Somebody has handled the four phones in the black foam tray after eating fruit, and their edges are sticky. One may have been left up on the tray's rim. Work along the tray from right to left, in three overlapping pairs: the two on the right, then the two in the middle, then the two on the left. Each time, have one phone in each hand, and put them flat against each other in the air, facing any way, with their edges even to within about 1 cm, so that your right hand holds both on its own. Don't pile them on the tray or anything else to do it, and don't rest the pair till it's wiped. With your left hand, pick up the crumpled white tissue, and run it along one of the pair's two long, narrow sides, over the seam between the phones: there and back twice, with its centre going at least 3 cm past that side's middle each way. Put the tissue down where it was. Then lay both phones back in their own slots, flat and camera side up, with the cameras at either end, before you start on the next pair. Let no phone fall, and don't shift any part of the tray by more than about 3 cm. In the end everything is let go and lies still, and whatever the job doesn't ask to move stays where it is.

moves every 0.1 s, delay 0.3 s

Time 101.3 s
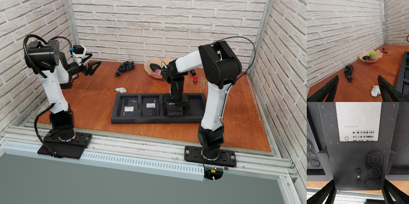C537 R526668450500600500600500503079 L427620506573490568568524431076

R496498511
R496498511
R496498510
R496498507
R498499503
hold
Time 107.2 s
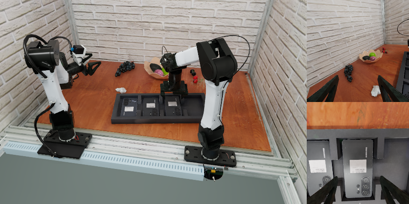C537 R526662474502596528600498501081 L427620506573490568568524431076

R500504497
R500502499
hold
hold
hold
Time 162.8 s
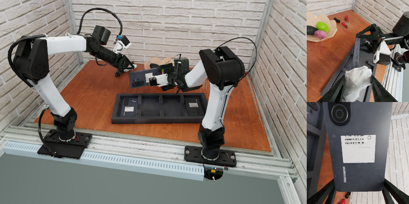C537 R507638494445529579490404528079 L478624482581557516540467415050

R499498500 L504471511511497493490
R500498501 L504472510511498494490
R500498501 L503475508510498494490
R500498501 L502479506508499495490
R500498501 L502487504505500497490
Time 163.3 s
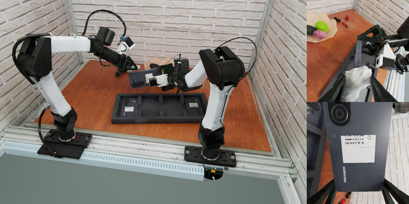C537 R507639494445529578490405528079 L479622484581555520542469415050

R500498501 L501495502
R500498501
R500498501 L500503500
L500504499
L500504499
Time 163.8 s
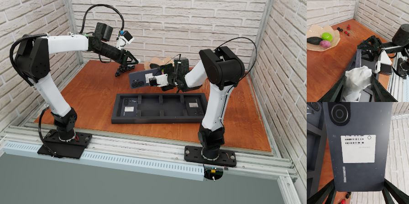C537 R507638494445529578490405528079 L480615486583549525542474413050

L500504499
L500504499
L500504499
L500503500
L500503499
L500503499
L500504499
L500503499
L500503500
L500503499
L500502499
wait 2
L500504498
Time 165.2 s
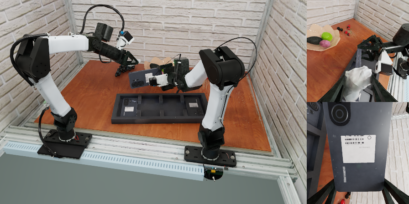C537 R507638494445528578490404528079 L480616486583549525542473413050

L501506498
L501506498
L501509497
L501510498501499499490
L501509498
L501507499
L501503501503498498490
L500501501503498498490
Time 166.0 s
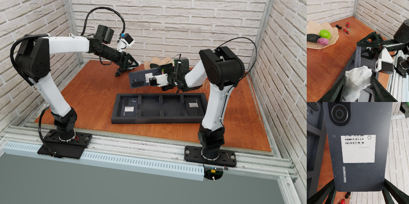C537 R507638494445528578490404528079 L480620484583551523541472413050

L500502500503498498490
L500502500503498498490
L500503499503499499490
L500505498
L500507497
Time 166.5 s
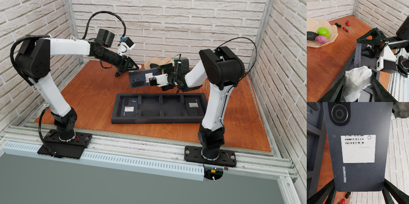C537 R507638494445529579490404528079 L480623484583550524541473413050

L500500500500500500490
R499497499 L500500500
R499497500
R499497500
R499497500 L500501498
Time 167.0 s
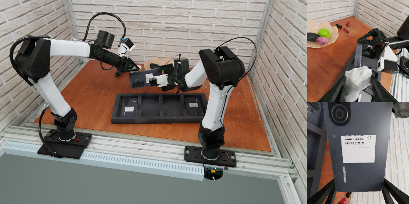C537 R508639494446530579490405529079 L480623484583549525541474413050

R499497500 L499502496499499500490
R499497500 L510502500499501500490
R499497500 L520502504499503500490
R499497500 L533502509499506500490
R499497500 L541503513499508500490
R499497500 L537503512499507499490
R498496499 L537502511500508499490
R498496499 L539501510500509499490
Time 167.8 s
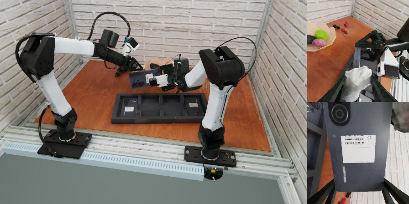C537 R508639494446530579489405529079 L488624487584550520538473411050

R498496499 L535502507500509499490
R498497500 L529503504500508500490
R499498500 L523503502499507500490
R499497500 L517504500499506500490
L510505497499504500490
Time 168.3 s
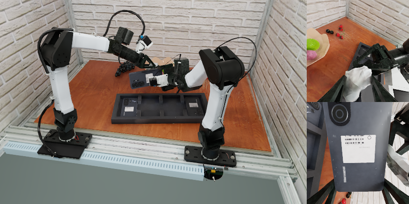C537 R508639494445529578490405529079 L502624493586549514530474408050

R498499499 L494505491499501501490
R498499499 L483506487499498501490
R498499499 L470506482499496501490
L459505480498493501490
R508499505501504499490 L460505482497492501490
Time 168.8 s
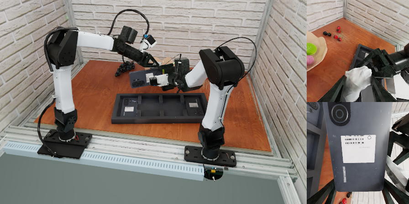C537 R507639494445529578491405529079 L504623494586549512528474408050

R513499508500507499490 L458506484497491502490
R514500508500507499490 L456508486497489502490
R512501506499506499490 L461509488496490502490
R508501504499504500490 L466509490496491502490
R503501501 L471509492496492502490
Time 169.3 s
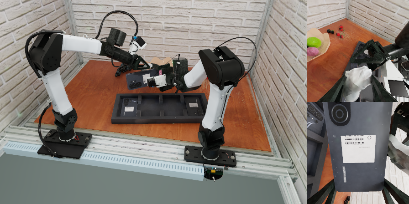C537 R505638492441528576489404527079 L491622486586547519533475409050

R498501498 L479510494496494502490
R497501498 L485510496496495503490
R497501497 L501509502496498503490
R497501497 L513508507497501503490
R497501497 L526507513497504502490
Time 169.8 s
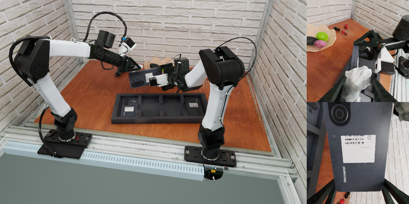C537 R507638494445528579490404527079 L482622483585547524539475411050

R496500497 L536506515498506502490
R494499496499497501490 L535505511498507501490
R493498496500496501490 L537503510499508500490
R493496497501496501490 L538502511500509500490
R494496497501497501490 L534502509500508500490
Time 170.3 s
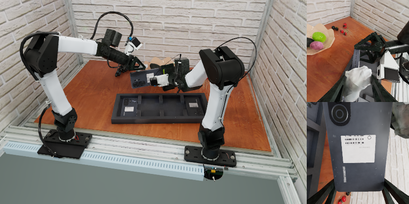C537 R509639495448530580490405529079 L491624488585550519536473411050

R495496498502497500490 L528502506500508500490
R496497499 L523502503499507500490
R497497500 L516502500499506500490
L509503498499504501490
R499498500 L495504492499501500490
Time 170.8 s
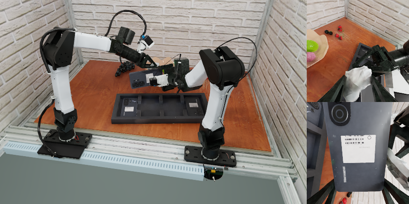C537 R508639494445530578491405529079 L504623493586549512528473408050

R498498500 L484505488499498500490
R498498500 L470505483499495500490
L459504480499492501490
R508499505501504500490 L461504482498492501490
R514499509500507500490 L459505484497491502490
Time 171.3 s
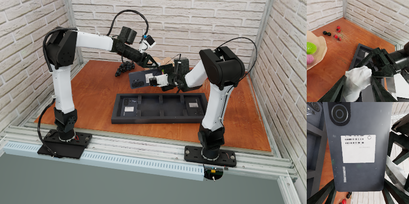C537 R505639492442529576489405529079 L502624492587548512528474407050

R514501509500508500490 L456507487497489502490
R511502507499506500490 L460509489496490502490
R507502504498504500490 L465509490496491502490
R503503502498502501490 L471509492496492502490
R500504499 L479511494496494503490
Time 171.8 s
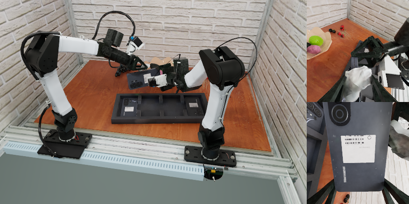C537 R506638493443528577489404526079 L487622485586547521535475410050

R499504499 L485511496496495503490
R498504498 L482505497496494503490
R498503498 L474498496496493503490
R498504498 L465489495496493502490
R498504498 L462482494497495502490
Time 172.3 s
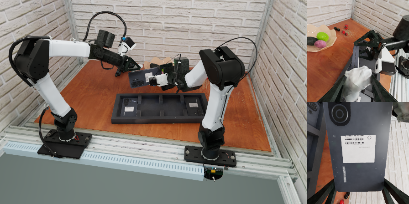C537 R507637494445528579490404527079 L482621483585547524539475411050

R498504498 L474485495498498501490
R498504498 L487489495
R498504498 L497493495
R498504498 L498494496
R498504498 L498492498
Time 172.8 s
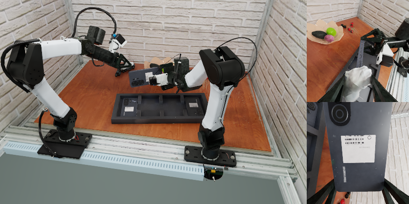C537 R507637494445527579492404527079 L471618483582551528546473416050

R498504498 L499491499
R498504498 L499491500503500498490
R499504499 L499492501503500498490
R500504499 L499494501
R500504499 L500497502
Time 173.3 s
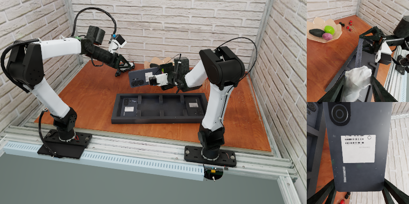C537 R507637494445527579491404527079 L471618481582551527545472415050

R500504499 L501498502
R500504499 L501498501
R501504500 L501499502
R500504500
R500503500
R500503500
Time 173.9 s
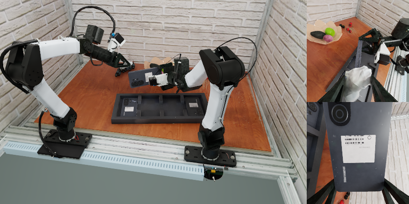C537 R507637494444527578491404527079 L470616481582550527545472415050

R501502500
hold
hold
hold
hold
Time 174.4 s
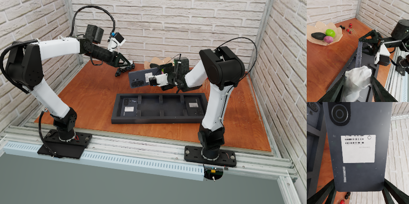C537 R507638494444528578490404528079 L471616482583549528545473415050

L478500491499503503490
L456499482500506505490
L453507503503505510490
L466516522507505513490
L487539538505508518490
L496559546501510521490
R501510498491505503490 L497569547501510522490
R502518496483510506490 L495570547502510523490
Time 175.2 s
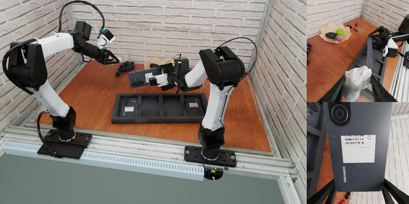C537 R507638494444528578490404528079 L457617490578555531545485412050

R501525493474517510490 L493571542504511522490
R498526489469521513490 L492572541504512522490
R497523484468525515490 L492573534503511520490
R500521482469529515490 L492573530502510518490
R505518478471532513490 L493562519501507513490
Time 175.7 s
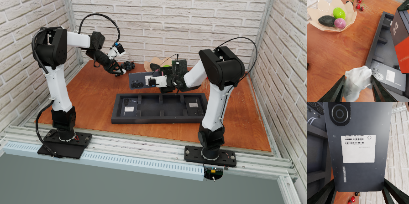C537 R506645491451541577499412547079 L458645509566573520535494407050

R508514475472535512490 L495551512500504509490
R513508472476538510490 L496538503499502506490
R517504469479541509490 L496532498498501504490
R523501465483544506490 L496529493496501504490
R529498463486546504490 L495529488495500504490
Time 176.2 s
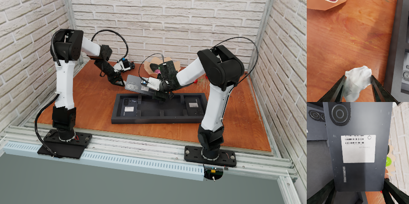C537 R504655482468565569529437572079 L457667518557581516527500404050

R526495462487544504490 L494528486493500504490
R521493462487541505490 L494525485493500504490
R512493468483537508490 L495522486493500504490
R505495472480534510490 L495520486493499503490
R503498476477534510490 L494520485493499504490
